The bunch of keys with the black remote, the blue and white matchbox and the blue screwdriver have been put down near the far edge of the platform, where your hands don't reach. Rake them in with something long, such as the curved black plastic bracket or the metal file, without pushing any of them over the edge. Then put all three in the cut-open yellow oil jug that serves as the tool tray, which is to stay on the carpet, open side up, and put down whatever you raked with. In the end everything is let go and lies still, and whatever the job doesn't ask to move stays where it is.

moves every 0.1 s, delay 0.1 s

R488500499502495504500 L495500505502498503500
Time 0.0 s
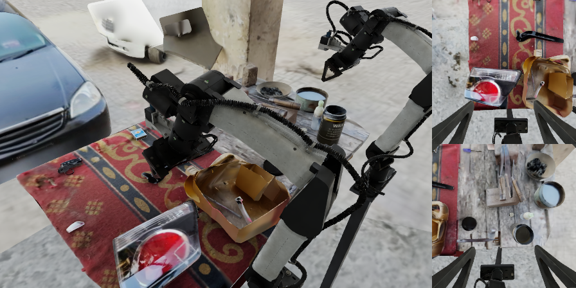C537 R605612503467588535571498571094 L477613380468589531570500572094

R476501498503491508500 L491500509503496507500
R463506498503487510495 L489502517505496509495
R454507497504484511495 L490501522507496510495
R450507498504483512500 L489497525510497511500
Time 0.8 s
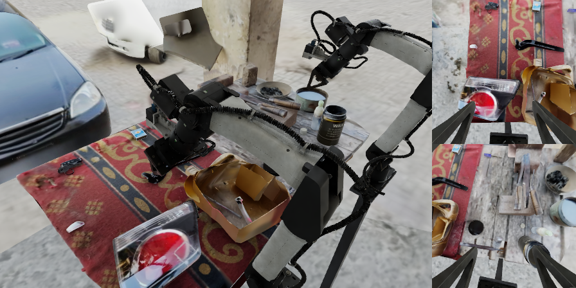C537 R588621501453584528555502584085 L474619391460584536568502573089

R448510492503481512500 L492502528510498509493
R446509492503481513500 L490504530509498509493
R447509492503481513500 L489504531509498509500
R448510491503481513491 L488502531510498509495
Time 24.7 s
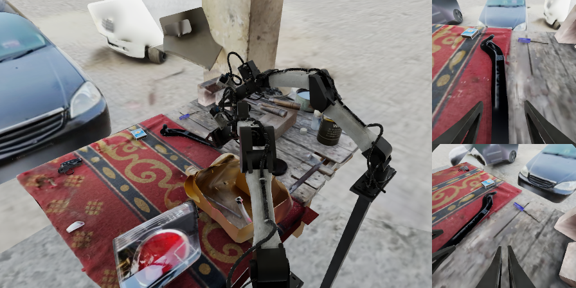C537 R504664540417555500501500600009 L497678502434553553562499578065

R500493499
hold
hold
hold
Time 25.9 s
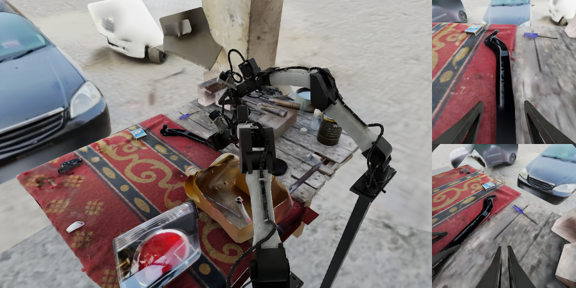C537 R504662540416554501501499600009 L496684499431554548559504580065

L499519500505497499500
L501511502506498499500
L504514502504499498500
L506510503503501496500
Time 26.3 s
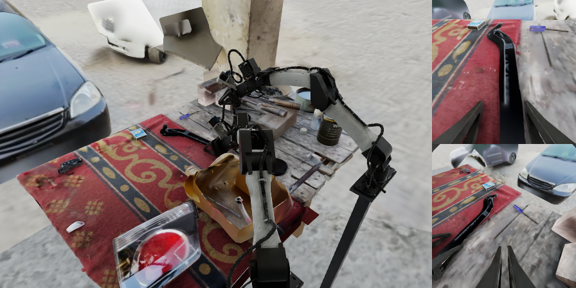C537 R504662540416554501501500600009 L495688498428552547557505582065

L507505505502503495500
L507505505502503495494
L507506505501503495494
L508506505501503495488
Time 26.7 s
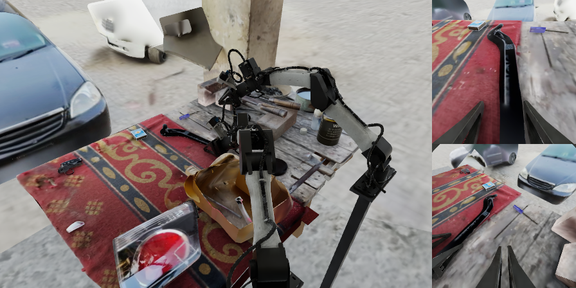C537 R504662540416554501501500600009 L495688498428552547557504582061

L508506505502503495488
L508506505502504495488
L508506505502503495488
L508506505502503495488
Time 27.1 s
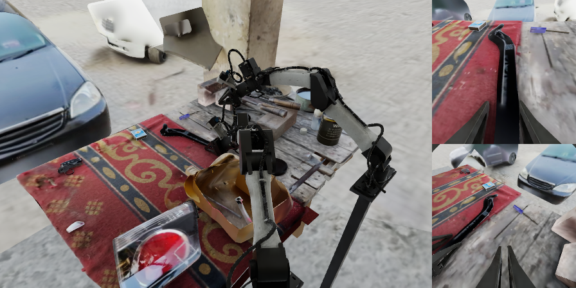C537 R504662540416554501501500600009 L495688498428551546556505583043

L508506505502504495488
L508506505501504495488
L508506505501504495488
L508506505501504495494
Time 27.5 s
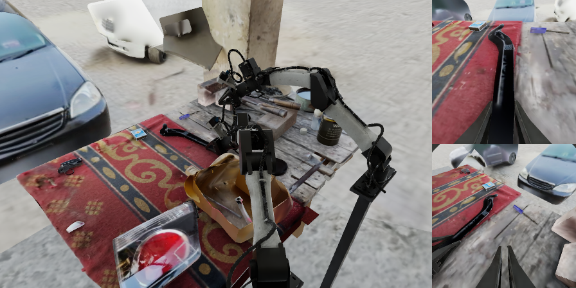C537 R504662540416554501501500600009 L495688498428551546556505583033

L508506505501504495494
L508491507503505494494
L508476509504507494504
L507467510504508494500
L515455510504512494500
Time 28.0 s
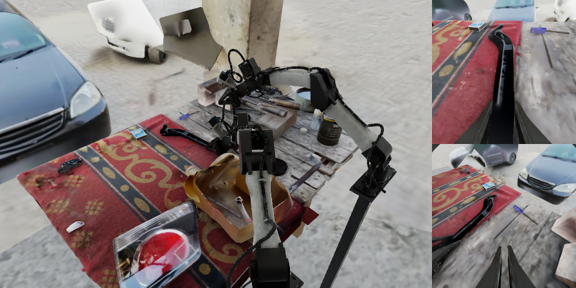C537 R504662540416554501501500600009 L495688498429552547557504582033

L522443510504514495500
L525431512507515497500
L526421516511515499500
L519427515512511501500
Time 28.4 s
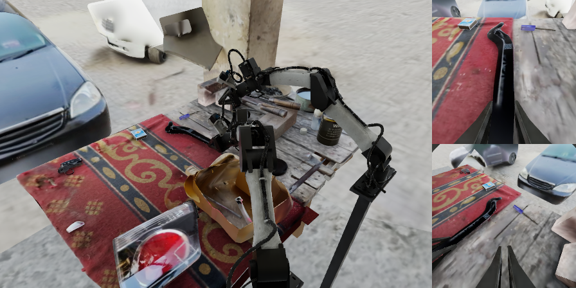C537 R504662540416554501501500600009 L499683498438558554567502575033

L515430515514508502500
L522432513514511502500
L533433512515516502500
L529432513515513502500
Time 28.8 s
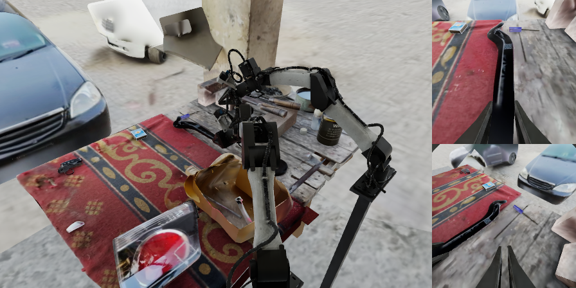C537 R504662540416554501501500600009 L505681497445560559574502567033

L521430518517509502500
L510430519518505502500
L507434516517504502500
L520433512517509502500
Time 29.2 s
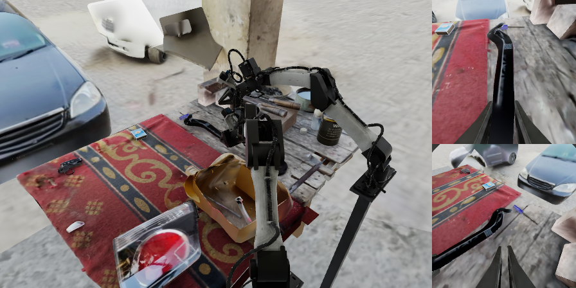C537 R504662540416554501501500600009 L511679499451559564580501560033

L533430511516515502500
L530430512517513502500
L523428517518509502500
L517430517518507502500
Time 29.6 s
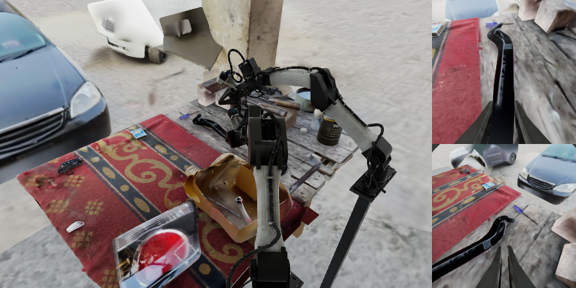C537 R504662540416554501501500600009 L517678497458560568585501552033

L524433512516511502500
L536432509515516501500
L533432510516514501500
L525430514518509501500
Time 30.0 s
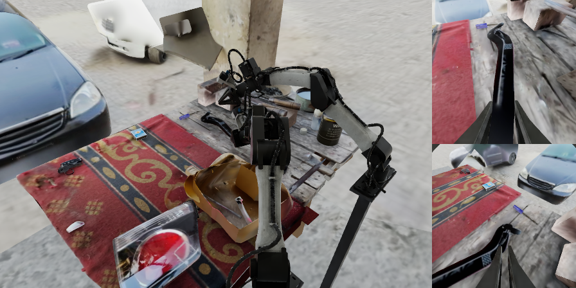C537 R504662540416554501501500600009 L523677496465561571590502543033

L517432514518507501500
L507425511518508501500
L505427510517506501500
L503427511518504500500
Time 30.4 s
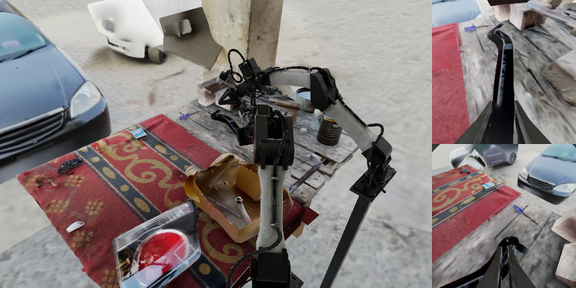C537 R504662540416554501501500600009 L529674496472560575594501534033

L502430513518502500500
L500425510518505501500
L500428509517505501500
L499429509517504501500
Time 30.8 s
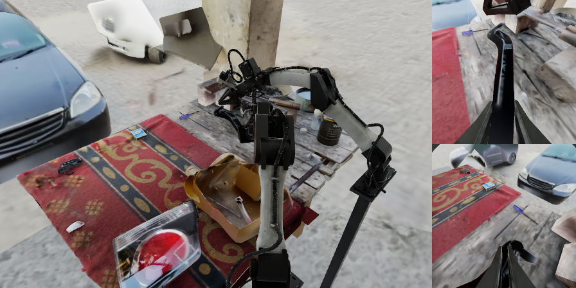C537 R504662540416554501501500600009 L530672496475559576595500531033

L494416510519504501500
L494421509518503501500
L494426509517502501500
L493419507517503501500
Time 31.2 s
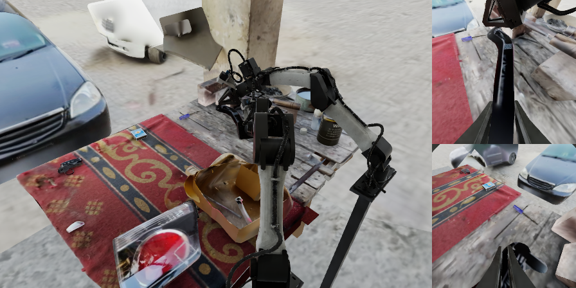C537 R504662540416554501501500600009 L529665496477557579596500528033

L495426507516502501500
L495429506516502501500
L494423505516502501500
L495427505515502501500
